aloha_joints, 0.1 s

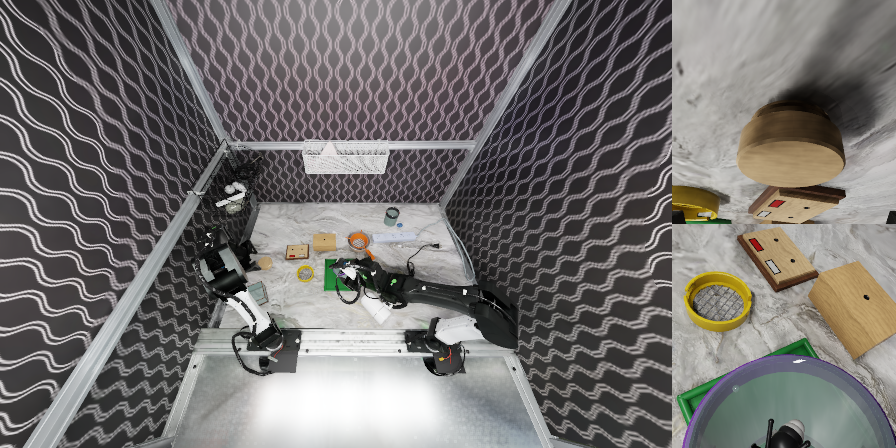R joints 60 80 44 2 8 -11, 229 32 144, 54 63 -56, 83 -50 25, 64. L joints 35 110 81 -67 25 -79, 311 433 77, 16 -39 -91, 91 42 -2, 92. Camera -126 58 887, 63 1 -78, 1 -100 -1
[0.617, 1.918, 1.418, -1.171, 0.437, -1.385, 0.99, 1.040, 1.405, 0.762, 0.033, 0.142, -0.195, 0.68]

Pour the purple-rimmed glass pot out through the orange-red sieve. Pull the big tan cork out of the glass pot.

[0.612, 1.906, 1.432, -1.185, 0.435, -1.379, 1.00, 0.883, 1.402, 0.856, -0.119, -0.066, -0.400, 0.57]
